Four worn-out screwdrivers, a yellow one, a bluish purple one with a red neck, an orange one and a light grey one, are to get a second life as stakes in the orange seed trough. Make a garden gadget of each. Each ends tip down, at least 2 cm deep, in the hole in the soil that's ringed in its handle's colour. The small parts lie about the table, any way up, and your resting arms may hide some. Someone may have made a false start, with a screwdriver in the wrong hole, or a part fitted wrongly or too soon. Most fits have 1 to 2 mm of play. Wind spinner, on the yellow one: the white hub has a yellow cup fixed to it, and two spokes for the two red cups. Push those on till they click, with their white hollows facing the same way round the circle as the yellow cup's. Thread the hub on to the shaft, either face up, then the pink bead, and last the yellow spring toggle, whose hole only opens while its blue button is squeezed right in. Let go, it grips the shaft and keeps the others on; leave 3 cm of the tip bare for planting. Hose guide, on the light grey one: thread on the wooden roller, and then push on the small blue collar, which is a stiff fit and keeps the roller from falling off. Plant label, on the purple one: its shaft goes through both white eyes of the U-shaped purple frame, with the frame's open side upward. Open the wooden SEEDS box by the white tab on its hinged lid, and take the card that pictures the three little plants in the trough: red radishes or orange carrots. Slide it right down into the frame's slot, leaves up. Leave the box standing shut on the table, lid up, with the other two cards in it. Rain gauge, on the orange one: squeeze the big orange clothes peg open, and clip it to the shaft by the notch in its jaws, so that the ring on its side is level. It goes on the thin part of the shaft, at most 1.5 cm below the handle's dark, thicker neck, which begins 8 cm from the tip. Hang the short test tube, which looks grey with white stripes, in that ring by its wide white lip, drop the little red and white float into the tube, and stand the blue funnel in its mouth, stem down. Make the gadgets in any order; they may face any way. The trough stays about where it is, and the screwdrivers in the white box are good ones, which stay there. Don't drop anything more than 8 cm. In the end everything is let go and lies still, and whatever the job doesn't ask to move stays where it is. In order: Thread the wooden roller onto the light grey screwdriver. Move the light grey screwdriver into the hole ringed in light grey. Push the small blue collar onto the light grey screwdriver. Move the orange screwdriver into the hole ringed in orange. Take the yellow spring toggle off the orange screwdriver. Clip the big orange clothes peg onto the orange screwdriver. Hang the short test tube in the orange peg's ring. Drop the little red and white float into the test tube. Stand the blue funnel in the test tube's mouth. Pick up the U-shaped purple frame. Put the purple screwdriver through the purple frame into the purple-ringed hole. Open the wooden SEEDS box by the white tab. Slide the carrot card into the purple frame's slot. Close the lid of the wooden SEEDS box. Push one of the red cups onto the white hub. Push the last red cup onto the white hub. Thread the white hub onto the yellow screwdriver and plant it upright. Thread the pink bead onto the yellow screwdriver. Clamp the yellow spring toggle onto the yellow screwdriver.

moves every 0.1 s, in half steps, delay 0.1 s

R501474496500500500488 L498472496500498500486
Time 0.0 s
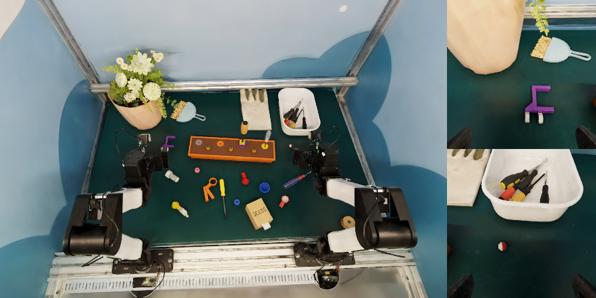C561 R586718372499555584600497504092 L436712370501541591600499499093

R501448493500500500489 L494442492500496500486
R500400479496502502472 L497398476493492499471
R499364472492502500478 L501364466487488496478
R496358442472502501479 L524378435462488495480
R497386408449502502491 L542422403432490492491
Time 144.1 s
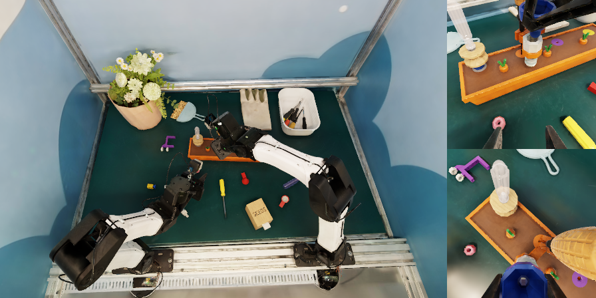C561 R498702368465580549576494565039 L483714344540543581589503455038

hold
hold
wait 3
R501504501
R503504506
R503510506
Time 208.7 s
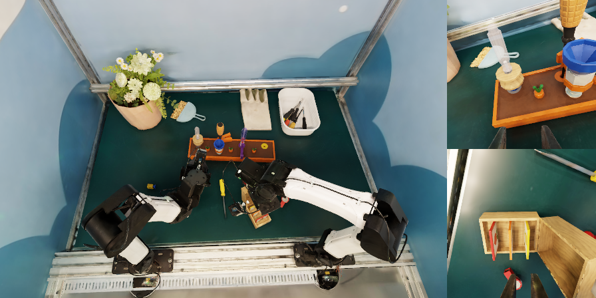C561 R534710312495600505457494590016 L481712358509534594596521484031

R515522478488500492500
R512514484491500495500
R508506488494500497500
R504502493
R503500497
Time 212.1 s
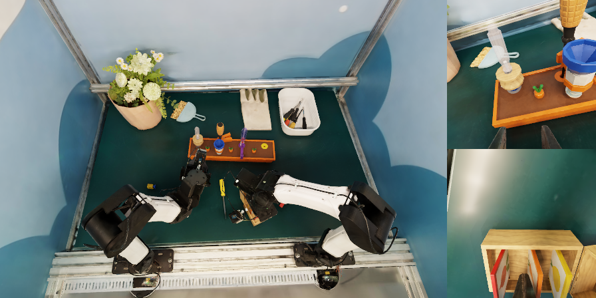C561 R535727310498600500457500590000 L481712358509534594596521484031

R505498494
R504486496
R506474497
R503446497
R497420503
R493416505
R499428501
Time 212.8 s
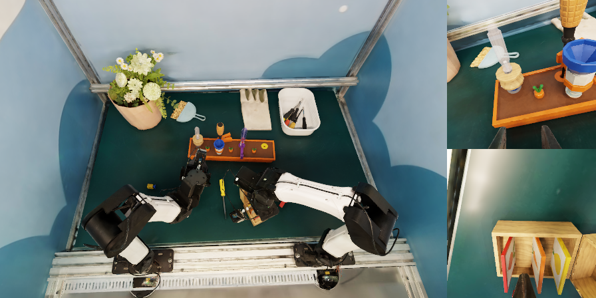C561 R536721310500600499457501590000 L481712358509534594596521484031

R505458494
R508476494
R503482497
R499482501
R494482503
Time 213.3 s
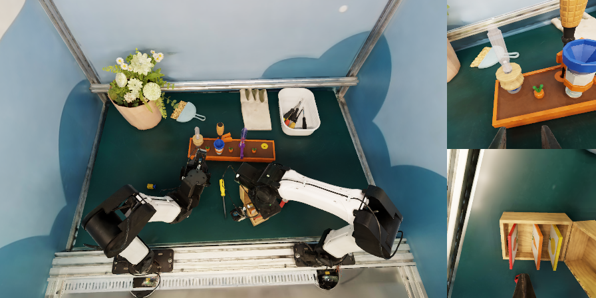C561 R537716309501600498457503590000 L481712358509534594596521484031

R493482505
R493484505
R494490503
R497496500
hold
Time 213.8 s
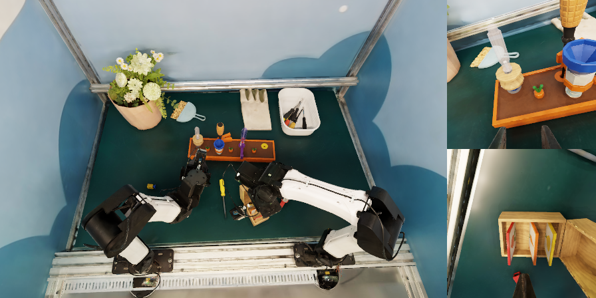C561 R536714310499600499457501590000 L481712358509534594596521484031

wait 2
R493512507501500501524
R488524516501500501524
R487536518501500501517
R489548515
R495552509
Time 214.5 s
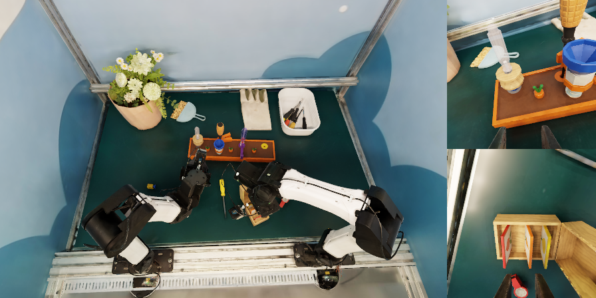C561 R534716311497600500456499590023 L481712358509534594596521484031

R502552504
R503546503
R503544503
R503542503
R504544501
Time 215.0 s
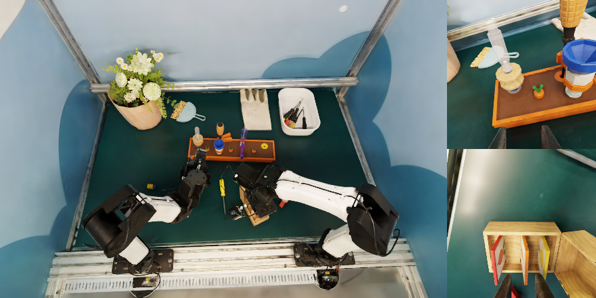C561 R533720312497600500456498590023 L481712358509534594596521484031

R506544500
R506544500
R506536500
R506530500
R507524498
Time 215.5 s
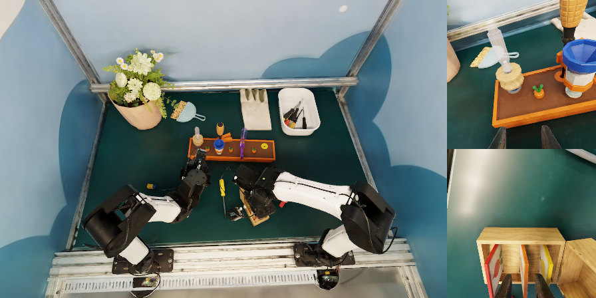C561 R533724312497600501456498590023 L481712358509534594596521484031

R510524498
R511524497
R511524497
R508520497
R504512498
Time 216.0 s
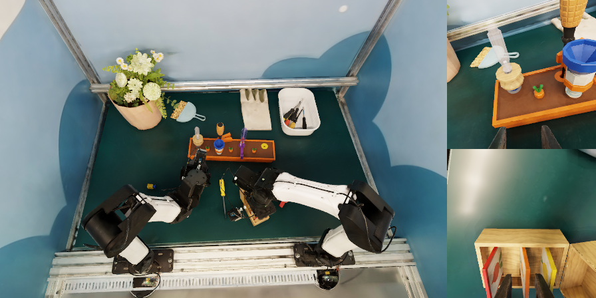C561 R534726312498600500456499590023 L481712358509534594596521484031

hold
hold
hold
hold
R501500499500500500476
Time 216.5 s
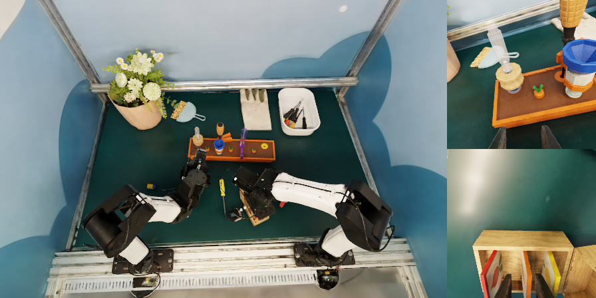C561 R534727312498600500456500590023 L481712358509534594596521484031

R501500499500500500476
R500498500500500500491
R500498500
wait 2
R501486501
R500474500
R501448501
R500422500
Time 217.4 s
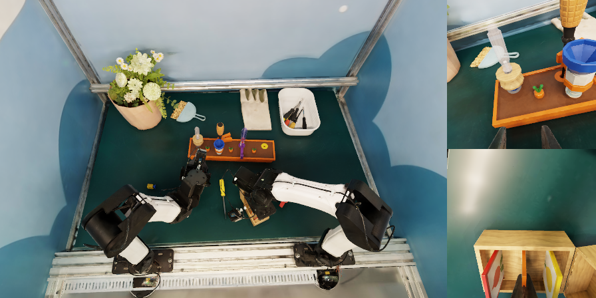C561 R534726311499600499456500590002 L481712358509534594596521484031

R500414500
R501422499
R507450495
R508472494
R507480495
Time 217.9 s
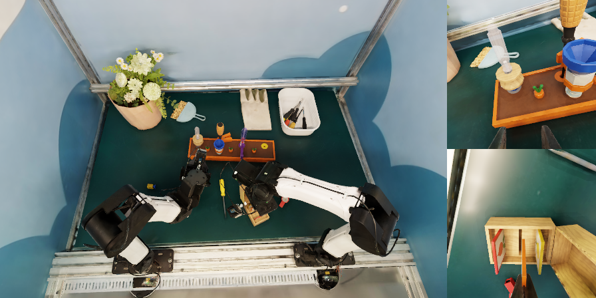C561 R534717312498600500456500590002 L481712358509534594596521484031

R500480500
R499480501
R497480503
R496482504
R496486502
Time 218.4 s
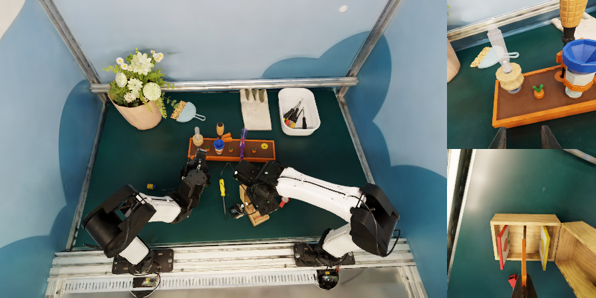C561 R535715311499600499456501590002 L481712358509534594596521484031

R497494500
hold
hold
hold
R493476502500502506499 L521498492482510470500
R489452503498506511499 L543496485462520441500
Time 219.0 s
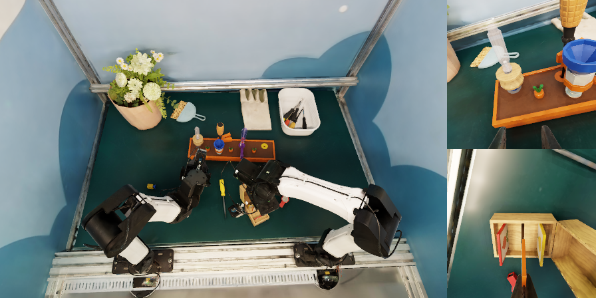C561 R534714312499600499456500590002 L481712357509534594597520483031

R483416509498510517499 L542478481437518418500
R482392511498512523499 L530464479419512408500
R480384504493514526499 L517470469399502406500
R481384497487514526499 L511490456382498409500
R473384500483520536499 L509506443370492411500
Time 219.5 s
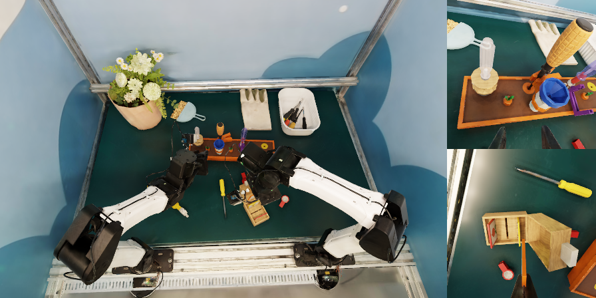C561 R530695316485599504462491592002 L485700360535550579592465481031

R462380506481524545499 L507506436364486412500
R446376521480528563499 L508500434363480410500
R430372536483532579499 L510496436361476412500
R418394561489530593499 L510490439361470415500
R406408582498526603499 L510478444363468416500
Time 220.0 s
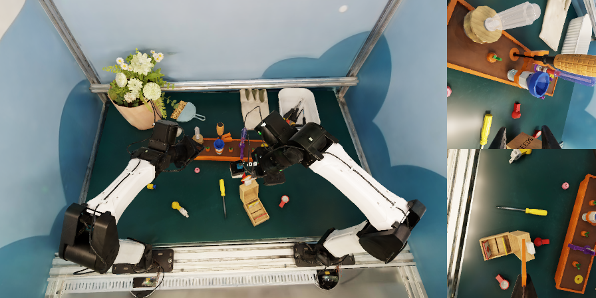C561 R524671323454589504482486597002 L483695359560568543559427534031

R401444591508516602499 L506474452372466421500
R400470595513508598499 L502472456379466428500
R403496593521500587499 L502482462399470441500
R411504592528496582499 L506486470417476454500
R423510579533494571499 L519494476446488467500
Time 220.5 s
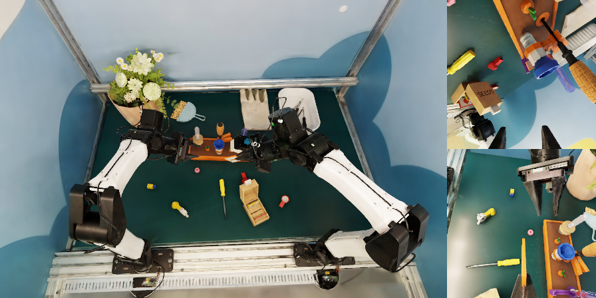C561 R512671337419557514504482598002 L481693356580558517518451585031

R433520571534492561499 L529498483468496479500
R447530555528492547499 L526496486481500485500
R460532542525494538499 L519498488488500489500
R469532531523494534499 L513502485487502491500
R474538525520494532499 L509504484488502492500
